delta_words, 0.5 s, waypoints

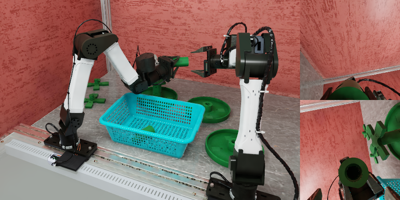R 186 385 1023, -77 21 60, 6 97 -25, 77. L 114 397 1050, 70 -14 70, 0 -98 -19, 40. Camera 618, 0 49 87, 100 1 0

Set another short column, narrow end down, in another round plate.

R left 3 up 2 near 2 tipnear 1 ccw 1 tipleft 1 open 1 L left 4 up 3 near 2 tipaway 0 close 40
